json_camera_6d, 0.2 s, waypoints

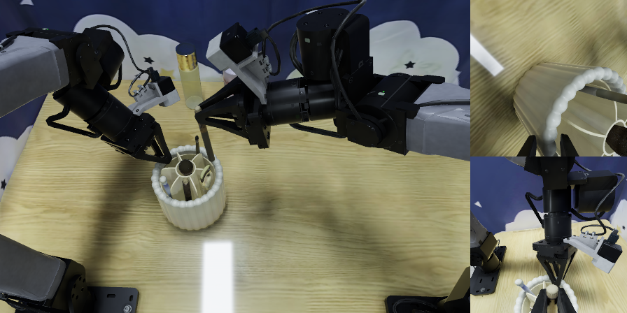R -42 -61 465, -95 9 29, 11 -79 60, 11. L -133 -1 592, 54 53 65, 68 17 -71, 24. Camera 616, -1 -53 -85
{"right": {"position": [-0.042, -0.061, 0.465], "rotation": [-0.284, -0.603, -0.746, 0.111, -0.793, 0.599], "gripper": 0.011}, "left": {"position": [-0.133, -0.001, 0.592], "rotation": [0.489, -0.831, 0.265, 0.681, 0.174, -0.711], "gripper": 0.024}}

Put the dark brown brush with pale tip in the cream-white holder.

{"right": {"position": [-0.041, -0.076, 0.440], "rotation": [-0.189, -0.545, -0.817, 0.108, -0.839, 0.534], "gripper": 0.006}, "left": {"position": [-0.134, 0.001, 0.593], "rotation": [0.491, -0.826, 0.279, 0.689, 0.172, -0.704], "gripper": 0.020}}
